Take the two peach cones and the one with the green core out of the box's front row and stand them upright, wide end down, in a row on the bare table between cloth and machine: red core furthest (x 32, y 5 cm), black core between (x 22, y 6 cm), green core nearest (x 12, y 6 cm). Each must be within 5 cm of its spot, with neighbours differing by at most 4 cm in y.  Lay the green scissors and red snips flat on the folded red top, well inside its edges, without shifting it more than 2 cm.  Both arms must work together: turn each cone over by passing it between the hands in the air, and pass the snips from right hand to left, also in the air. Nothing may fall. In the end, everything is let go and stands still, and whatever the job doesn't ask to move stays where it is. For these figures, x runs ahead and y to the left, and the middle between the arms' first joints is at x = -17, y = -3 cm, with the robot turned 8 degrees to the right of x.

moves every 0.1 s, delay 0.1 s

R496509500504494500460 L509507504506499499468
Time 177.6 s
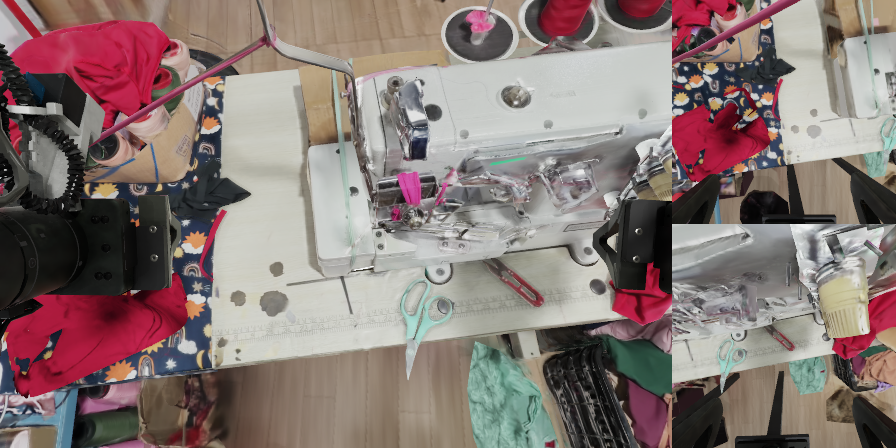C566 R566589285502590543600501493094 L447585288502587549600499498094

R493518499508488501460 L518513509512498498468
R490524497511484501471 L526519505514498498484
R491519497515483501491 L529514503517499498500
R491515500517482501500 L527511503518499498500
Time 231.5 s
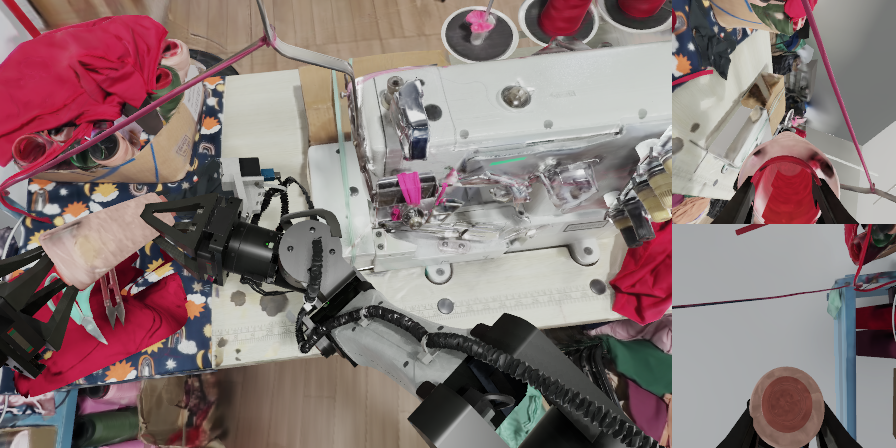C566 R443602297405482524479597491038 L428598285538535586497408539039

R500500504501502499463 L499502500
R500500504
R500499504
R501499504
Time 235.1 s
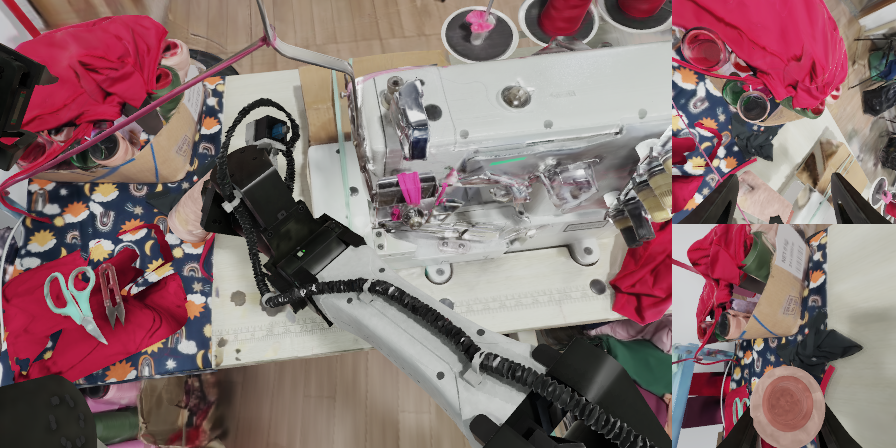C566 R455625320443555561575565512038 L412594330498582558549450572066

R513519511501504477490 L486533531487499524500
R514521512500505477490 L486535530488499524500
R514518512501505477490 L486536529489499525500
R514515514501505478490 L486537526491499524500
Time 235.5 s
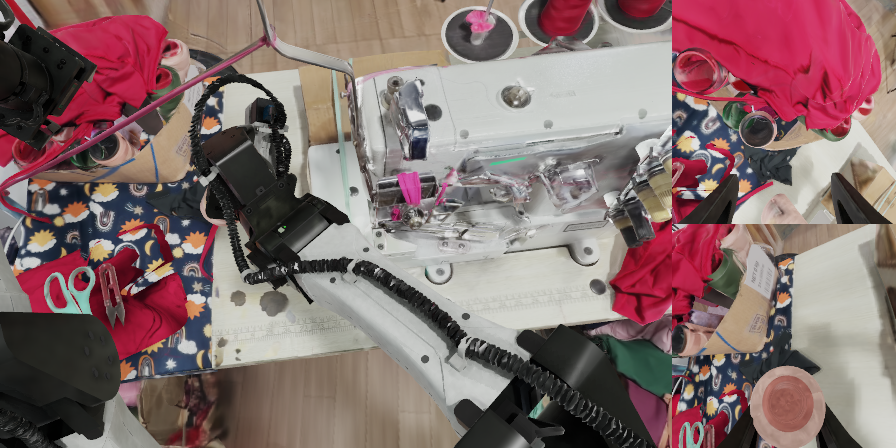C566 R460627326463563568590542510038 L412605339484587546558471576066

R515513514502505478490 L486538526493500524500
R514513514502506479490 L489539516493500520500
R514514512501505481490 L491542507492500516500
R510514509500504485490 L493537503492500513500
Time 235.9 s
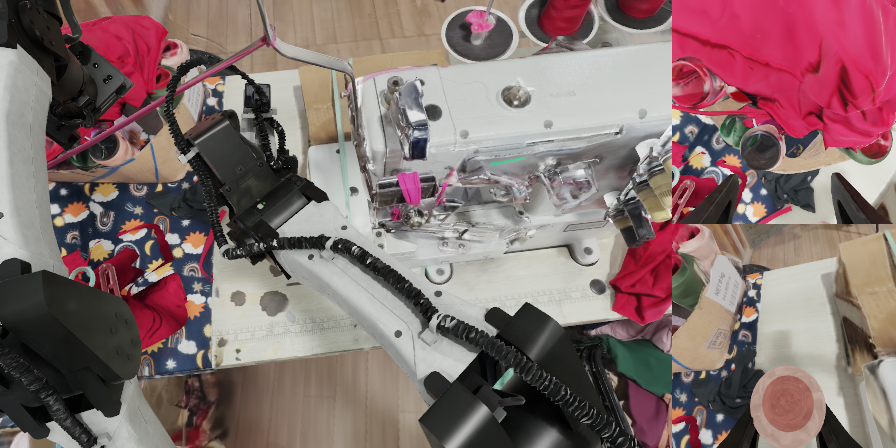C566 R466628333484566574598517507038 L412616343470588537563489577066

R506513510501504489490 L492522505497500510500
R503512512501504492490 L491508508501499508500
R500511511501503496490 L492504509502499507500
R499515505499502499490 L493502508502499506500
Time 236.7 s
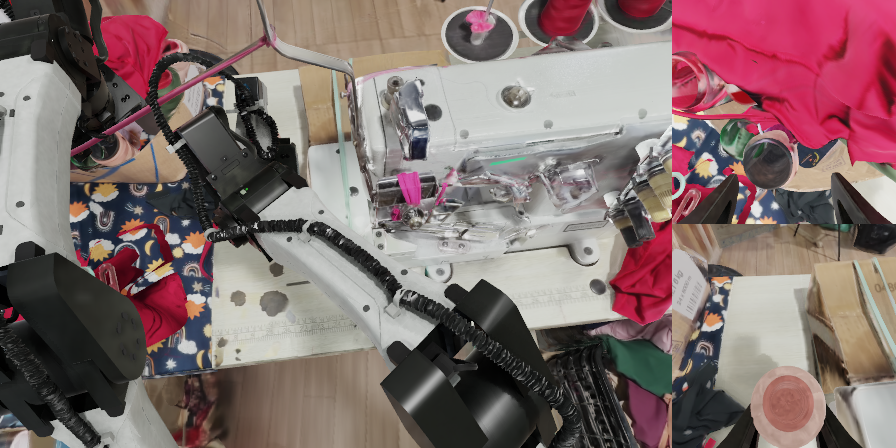C566 R469631339501564577600495503038 L411622343464587533564498577066

R497524496496501504490 L499504503
R497525496496501504490 L499505501
R497523496496501504490 L500504500
R497522496496501504490 L500502500
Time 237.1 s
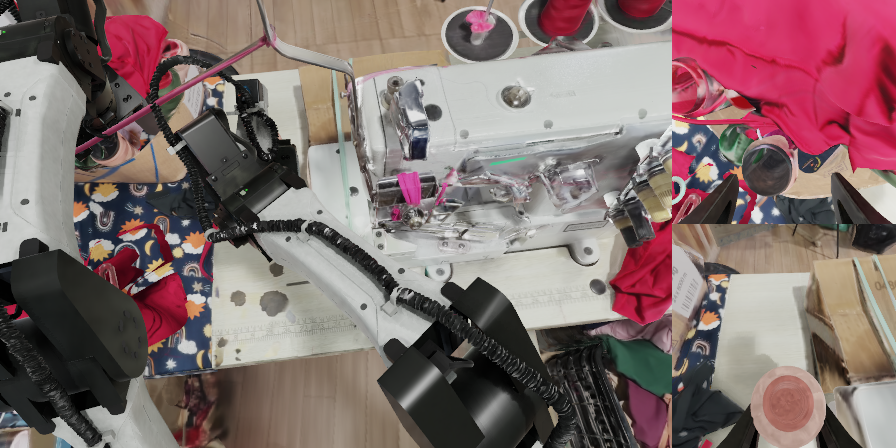C566 R470633339502564577600494503038 L410623343462586533564499577066

R497520496496501505490
R497519496496501505490
R496519496496500505490
R496519496496500505490
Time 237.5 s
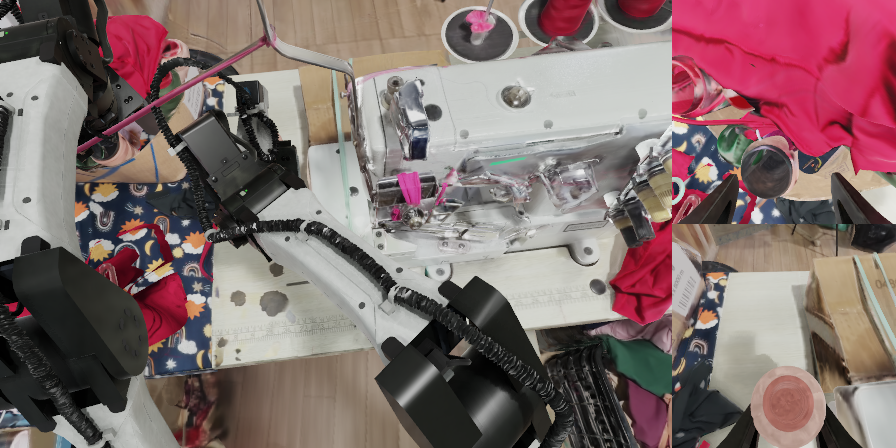C566 R470633339502564577600494502038 L410623343462586533564500577066

R496517496497500505490
R495513497497500506490
R494506498499500506490
R495504498498499504490
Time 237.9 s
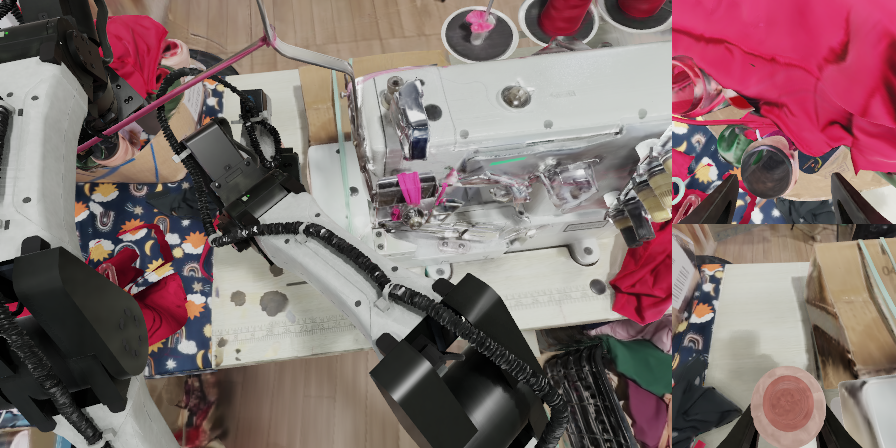C566 R470637338502565576600495502038 L410623343462586533564500577066

R497504497498499502490
R498504497
R499504497
R500504497
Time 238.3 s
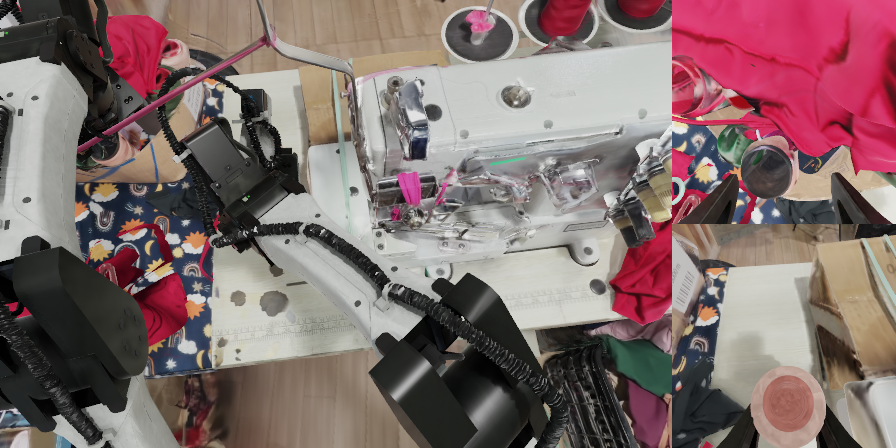C566 R469637338500565576600498501038 L410623343462586533564500577066

R500504498
R501504498
R501503498
R501503498
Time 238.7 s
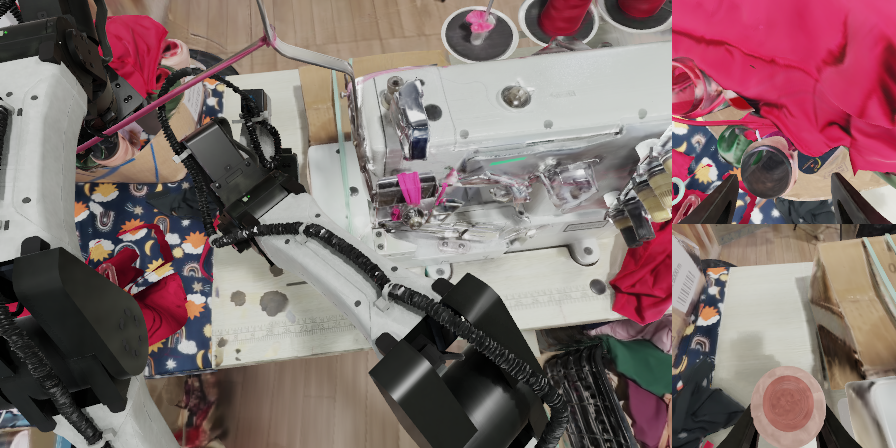C566 R469637338500565576600498501038 L410623344462586533564499577066

R500503498
R500503498
R501503498
R501503498
R501503498
R501502498 L499505503498500498500
R501501498 L499511506496500495500
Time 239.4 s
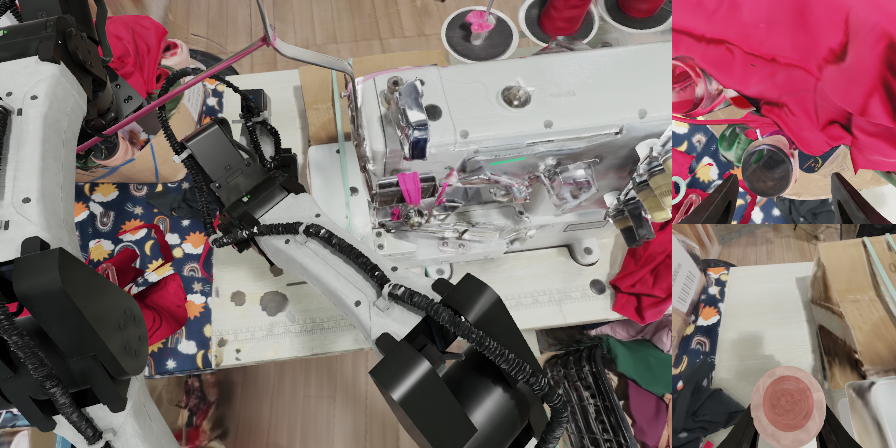C566 R469637338500565576600499501038 L410623343462586533564500577066

R501501498499500499533 L498518505496500496500
R501500498499500499533 L500526500495500496500
R501500499499500499529 L500525496497500498500
R503495503 L498524497498500500500
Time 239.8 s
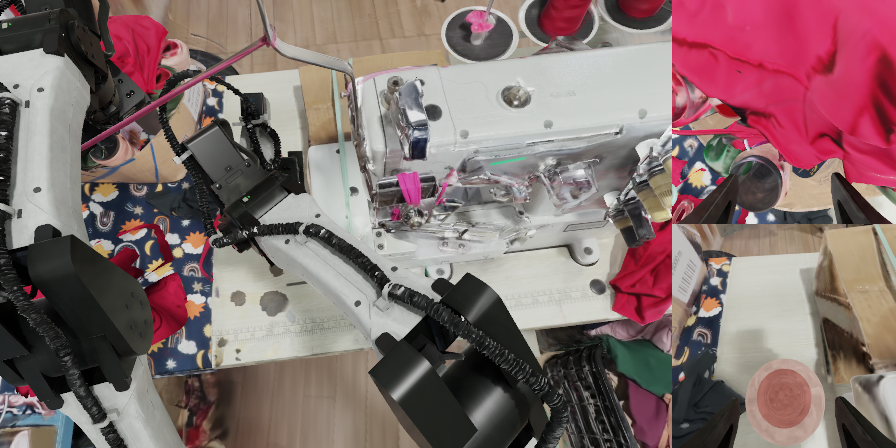C566 R468639337498568573600499504069 L410625346464588531565500576066

R504488502504503499500 L497523498
R505483500505503499500 L496515501
R505476496505504499500 L496507502503500502500
R505469494505503499500 L496501502503500502500
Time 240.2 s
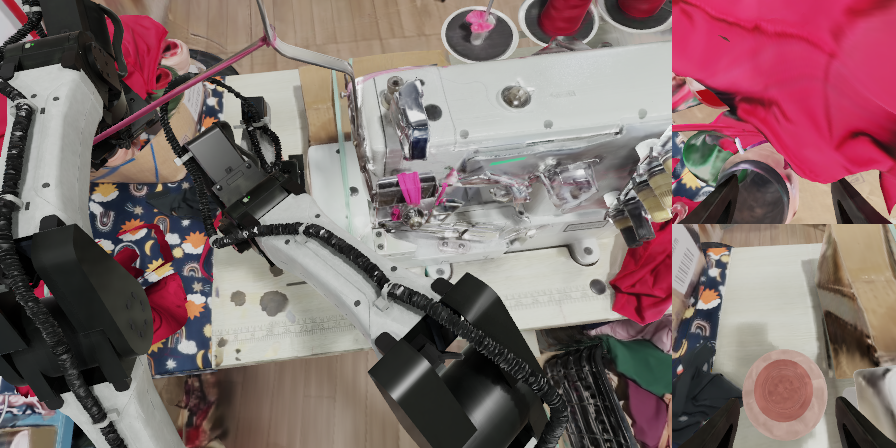C566 R469640336498570571600499504070 L411634344465590527565503576066

R503461494506503500500 L495494503504500502500
R502455495508503501500 L496494502504500502500
R502450497509503502500 L496494501503500502500
R502447499510503503500 L496494500503500502500
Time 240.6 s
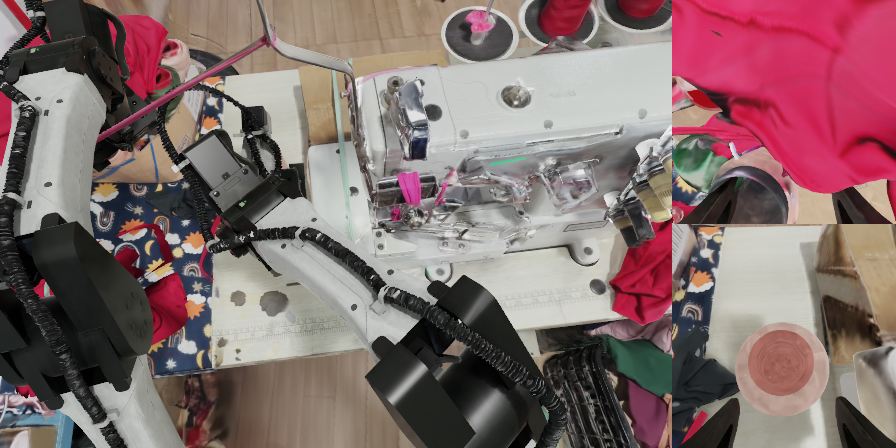C566 R469642332500573568600496505070 L411635345465589528565502576066

R502447500511503503500 L496492500
R502448501511503502500 L496491500
R502450500510503502500 L497489500
R502450501510503502500 L497489499
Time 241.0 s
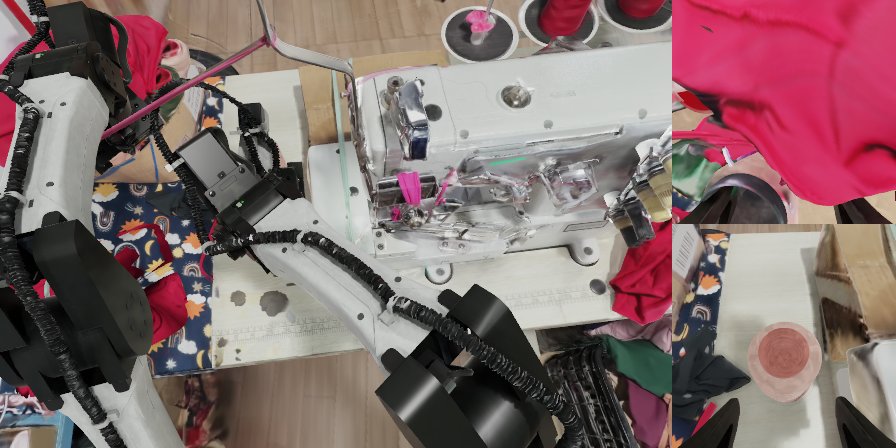C566 R469639331499573568600497505070 L411636345464589529565502576066

R502451503511503502500 L498492499
R502451505512504503500 L498496499
R501451506512504504500
R502451507512504503500 L500503499
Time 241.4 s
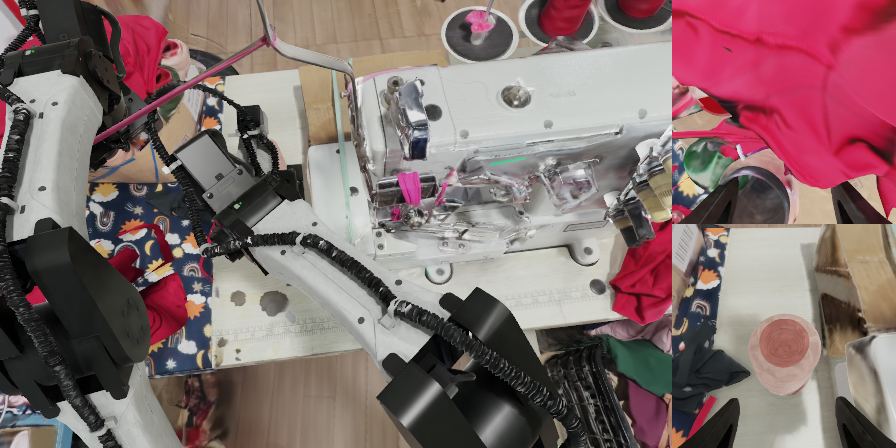C566 R469638329500574567600496505070 L410633345463588531565501576066

R502452507512504503500 L500503499
R502452507512503503500 L501503499
R501455507511503503500 L501503499
R500465506509503503500 L500503499
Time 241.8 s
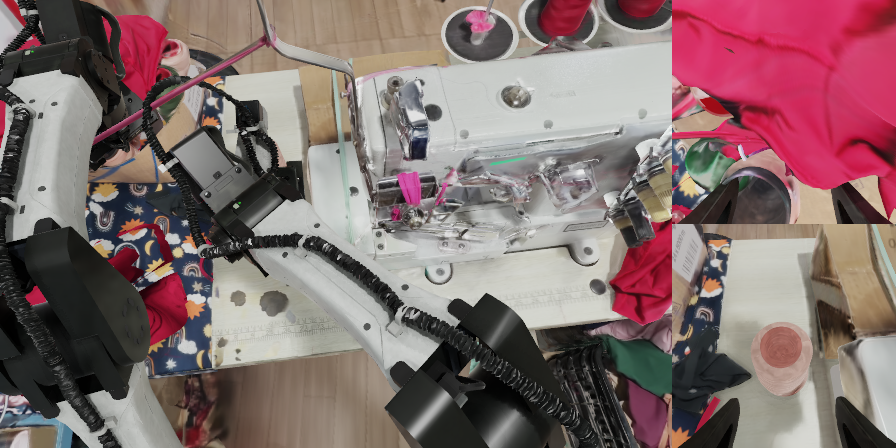C566 R469633330500571570600497504070 L410633345463588531565501576066

R500480506506502501500 L501503499
R500497503 L501503500
R500506502 L500503500
R499506501 L500502500
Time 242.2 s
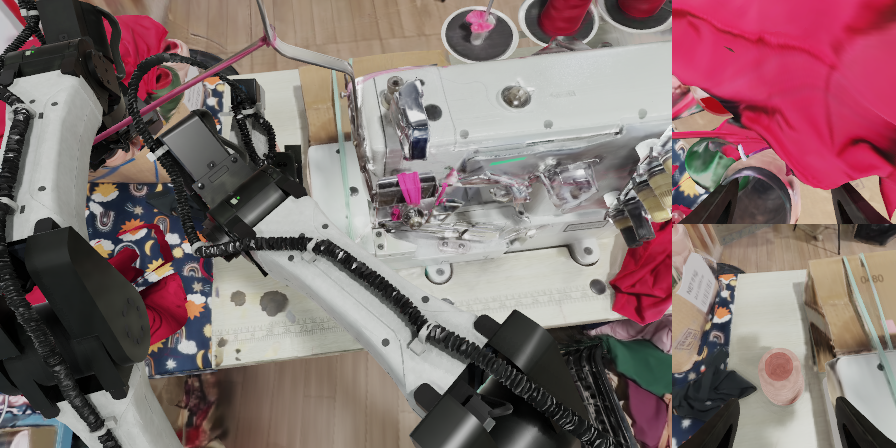C566 R470625331500566575600498501070 L410633345463588531565501576066

R498507501 L501502500
R498507501 L500502500
R498506501 L500502500
R498506500 L500502500
R499507500 L500502500
R499507500 L501502500
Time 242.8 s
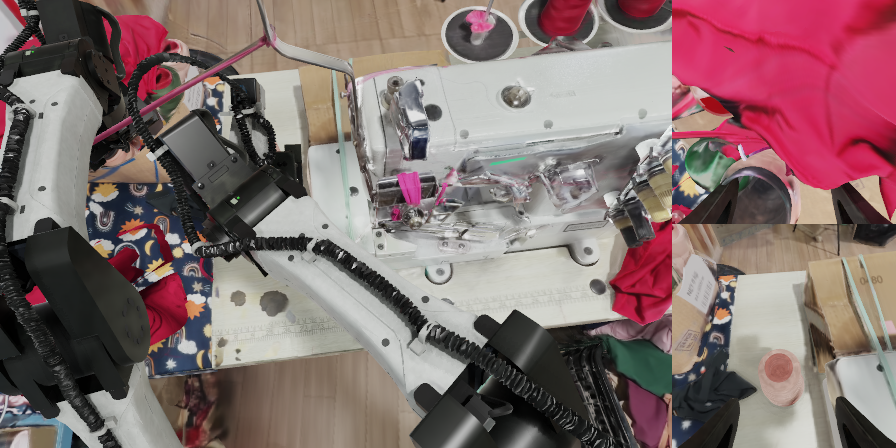C566 R469624331500565576600498501070 L410633345463588531565501576066

R499507500
R500507499
R500508499
R495506500499499502500 L500502499499500500460
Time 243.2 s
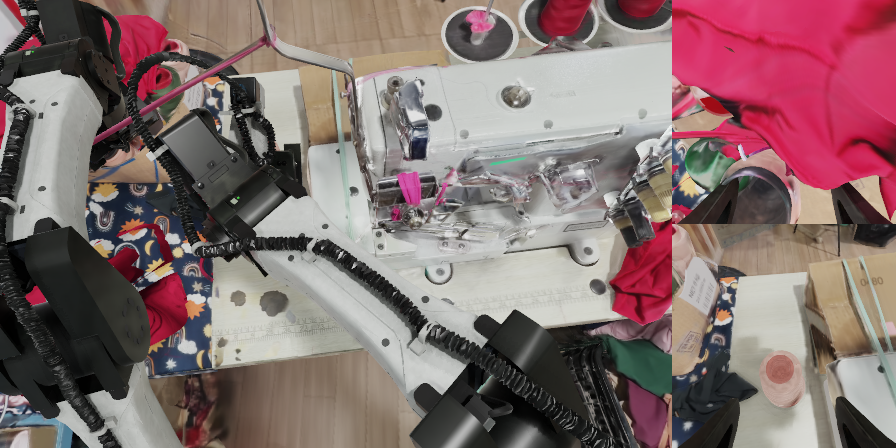C566 R469624332500565576600499501070 L410633345463588531565501576066

R491504502499498506500 L499502498498499500460
R492502493498497512500 L500495497498499501460
R495500484497496518500 L500488496498498502462
R499498473495495522500 L501474498499498502462
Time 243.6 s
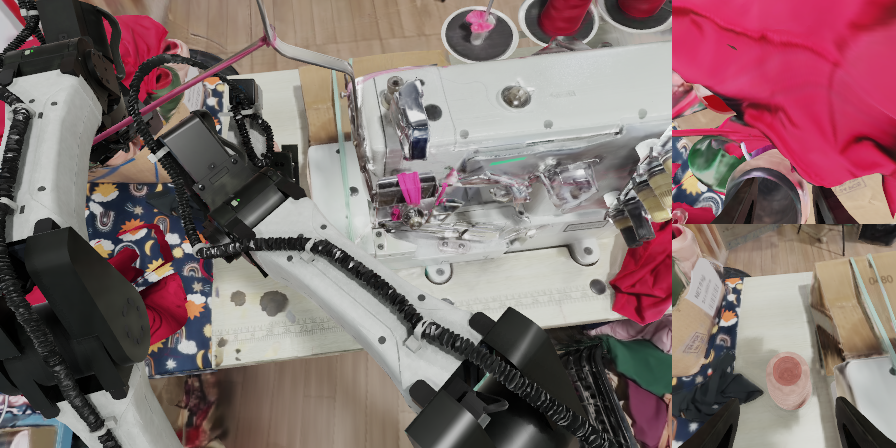C566 R468627331497566575600502503070 L410632344463588530565502576039

R500480469496494528500 L502463498500498503462
R496464480500496527500 L502469499
R492460484502496526500 L502471499502499501490
R491468485501496524500 L503472499504499499490
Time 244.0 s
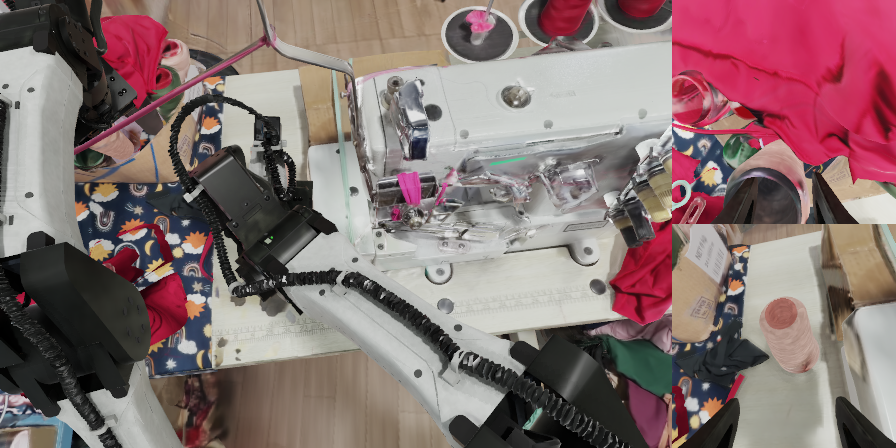C566 R469630322483569570598518506070 L408620345460586532564502577039

R495479480498496523500 L503465501507500498490
R496481484498497519500 L503468503507500498490
R494476484498496520500 L506465497510501496490
R493473483499495522500 L510464489512502494490
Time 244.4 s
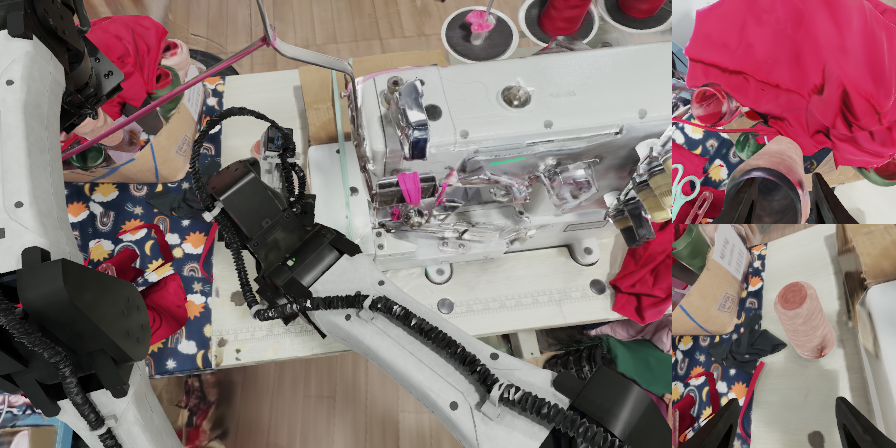C566 R468630316471568567594532508070 L409612345459584535564499577039

R494474479498495523500 L512459482514502492490
R493472477497494525510 L510442480520501490490
R491471477497494526510 L509430483526501489490
R491471479497494525506 L509437487525501489490
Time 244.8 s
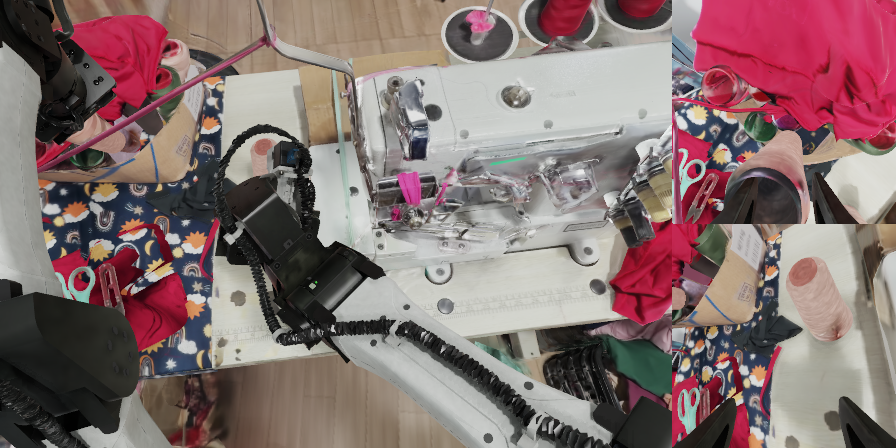C566 R467629310458565563588547510077 L411606337466586539565491576039

R491470480497494525500 L510444488523502487490
R490469479497493526500 L511448490521503484490
R491469481498493524500 L511455491519503484490
R491468481498493525500 L510451487519503483490
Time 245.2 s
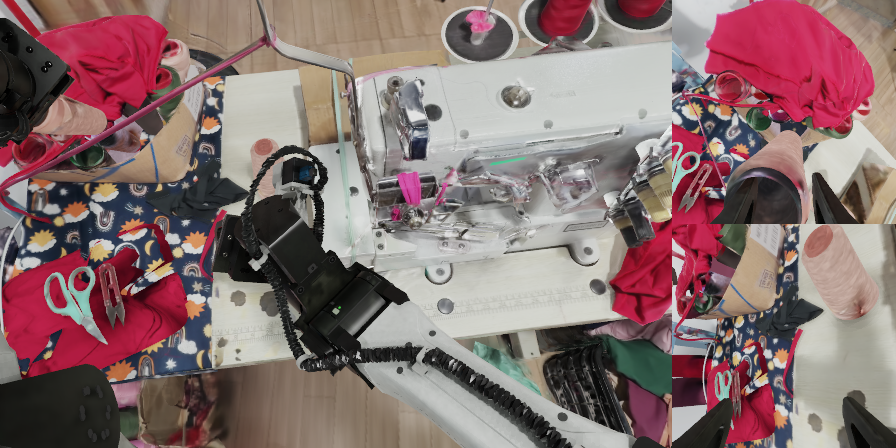C566 R465627303445560558578562510080 L411593331474582552562473574039

R491465481498492526500 L512444482519504482490
R493466483498493524500 L513441482519504484490
R493464483498492525500 L513438477519504483490
R493462484497492526500 L515440472519505482490
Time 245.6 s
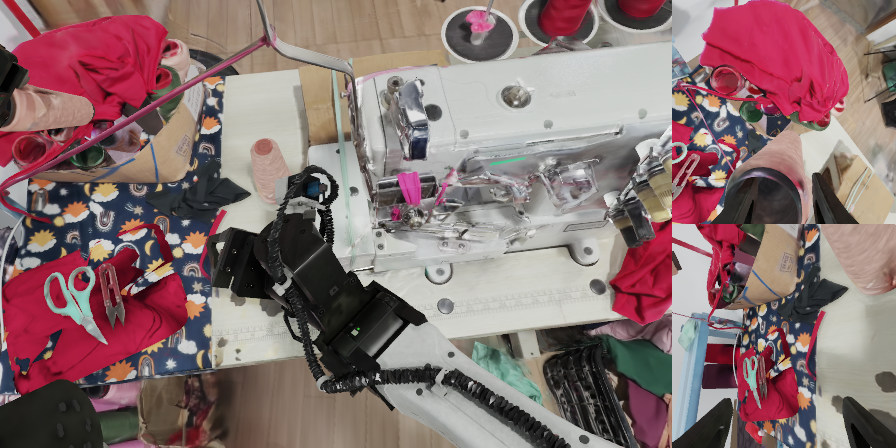C566 R463625298432552552566575510080 L409584326485579560556457571039

R495464485498493524500 L515448474517506483490
R495461486498492526500 L516453468517506482490
R495458486498492527500 L518456464517507481490
R496460488499492524500 L520461469516508483490
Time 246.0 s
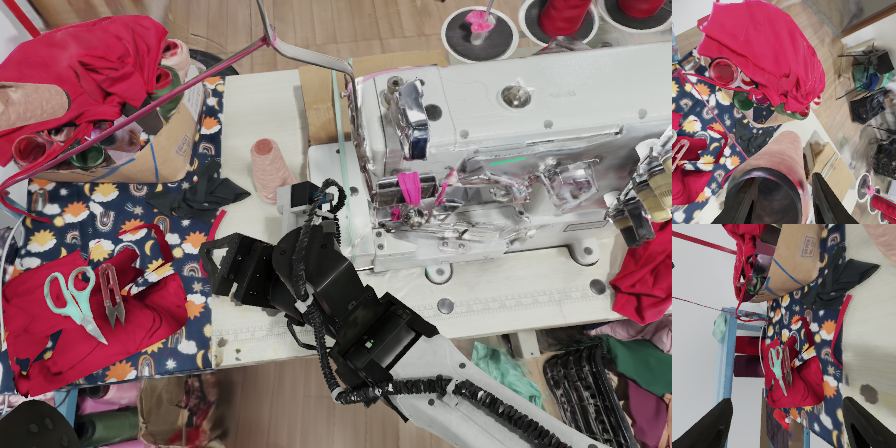C566 R461622294422542547551586508080 L407575318496574568547442566039

R496458489499492525500 L522472465516508483490
R497455489499491527500 L525483464516509482490
R499460490499492524500 L524488472514509485490
R499461492499491524500 L522488476517508487490
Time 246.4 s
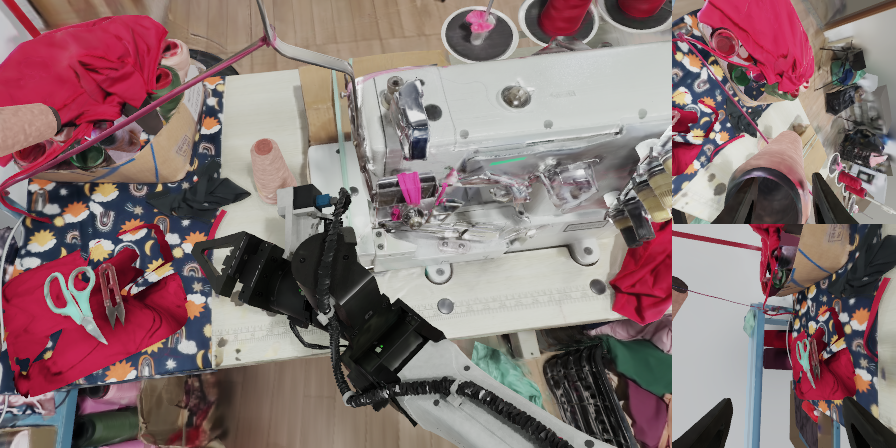C566 R459617292413528542533594506080 L408573305508568572534430562039

R498463492498491524500 L525495479519509487490
R499469494498491522500 L525498481518509488490
R500476495497491520500 L524500486519507489490
R500478496496491520500 L525501491521507491490
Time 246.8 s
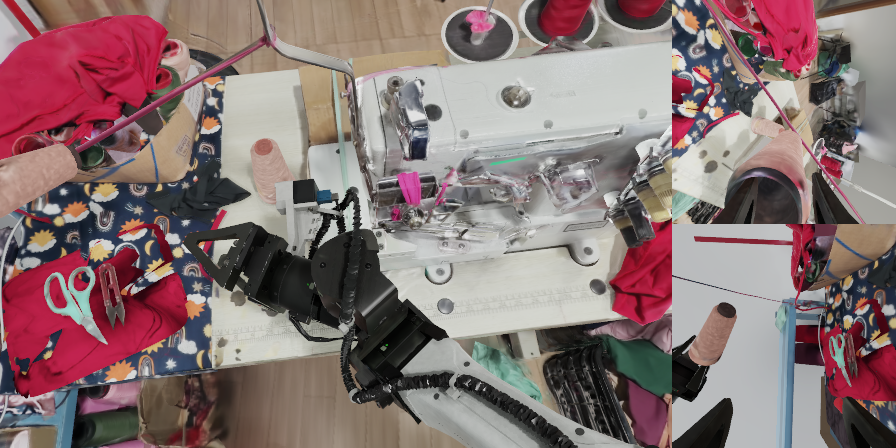C566 R457610291408511537514599504080 L412579295519562576521422559039

R501477496497491520500 L527507492520507489490
R501478497497492519500 L526508494519506489490
R502479498497492518500 L525508496519506489490
R502481499498492517500 L525509497518505489490
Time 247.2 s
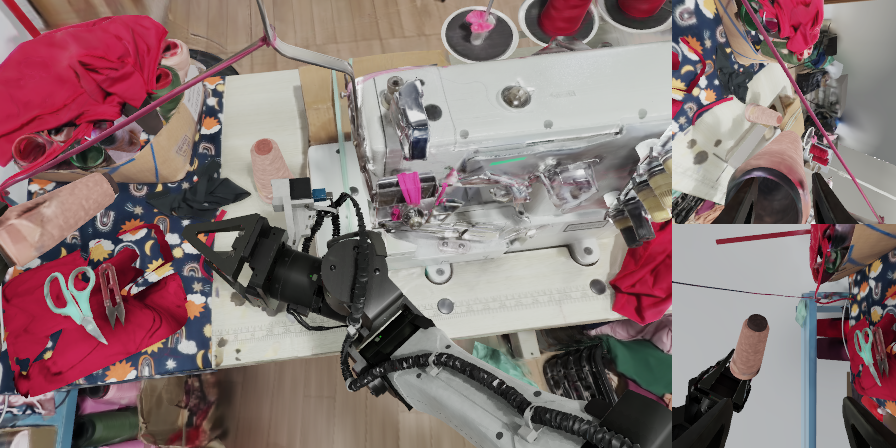C566 R456607292405498532498600499080 L419589290528554580511416553039

R503482499499493514500 L521502499517505491490
R502483500500494511500 L518497500515504493490
R502482500501495510500 L516493501514504494490
R502484501502496508500 L516494499512504494490
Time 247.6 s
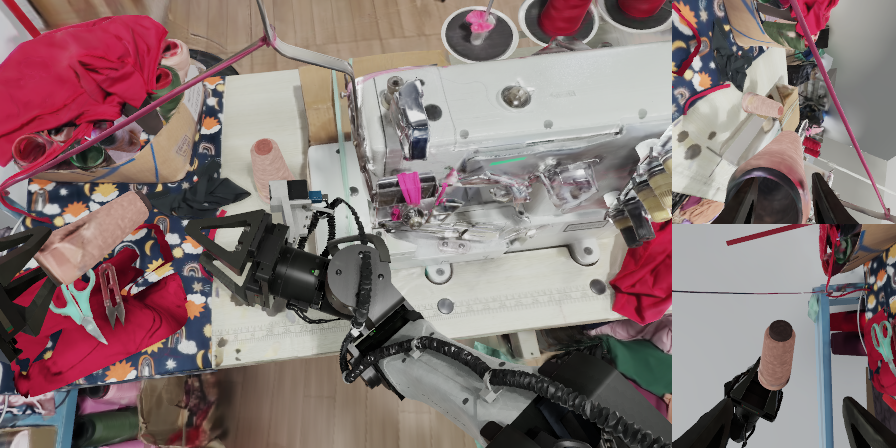C566 R455607292405490529488599494080 L424598288533547582503413549039

R502485502502496507500 L515493499511503494490
R502484503502497506500 L513492499511503495490
R502483503503497506500 L512490499511503495490
R502484503503497505500 L512489500511503496490
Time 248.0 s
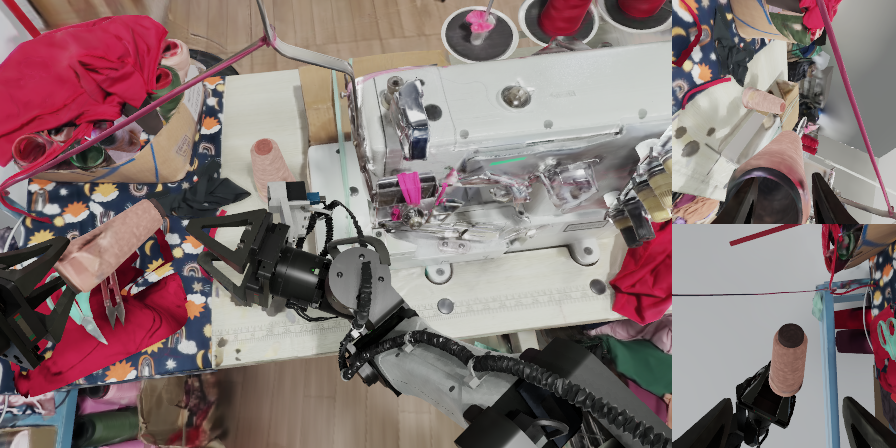C566 R455608293405487529484598491080 L426602287535545583500412548039

R501486503503497505500 L512489500510503496490
R502487503503497504500 L513490499510503496490
R502487502503497504500 L512489500510504496490
R502487502503497504500 L511487501510504496490
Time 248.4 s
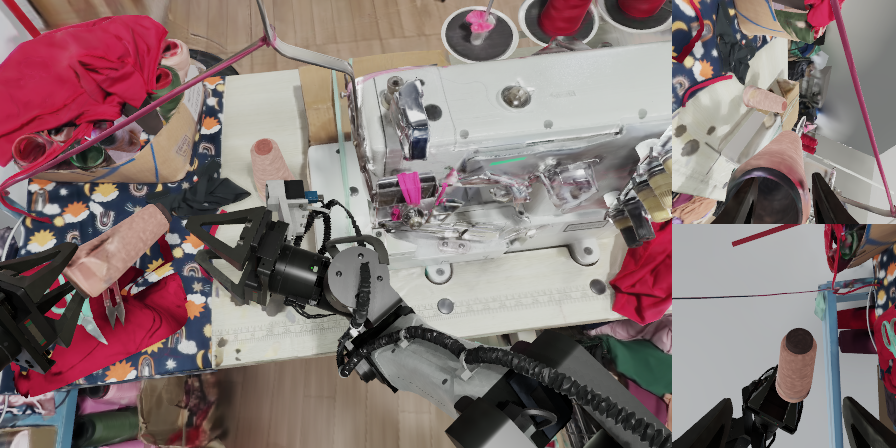C566 R455608293405486528483598491080 L427604287535543583498412547039

R502486501503497504500 L509485501510503497490
R502486501503497503500 L509484501510503497490
R503486501504498503500 L509485501509503497490
R503486501504498503500 L509484501509503497490
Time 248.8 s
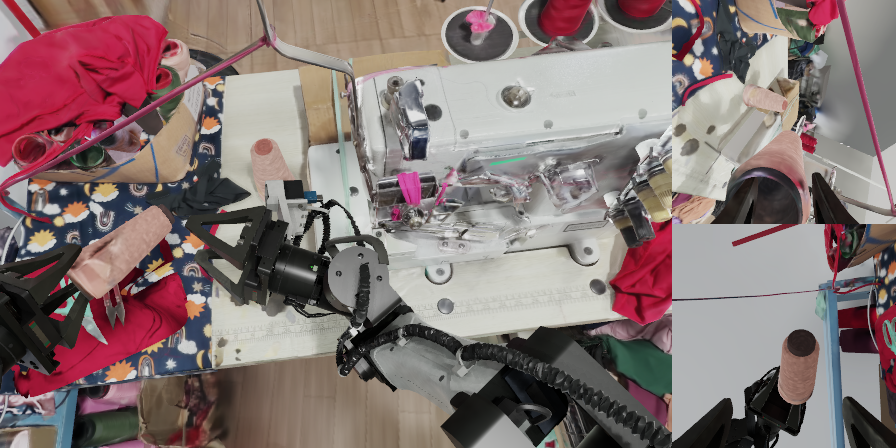C566 R454608294405485528482598490080 L428604287535543583497412547039

R503487501503498503500 L509484501509503497490
R502491499502498502500 L508485501508503497490
R501494499 L506488501507503497490
R500497499 L504492501505503498490
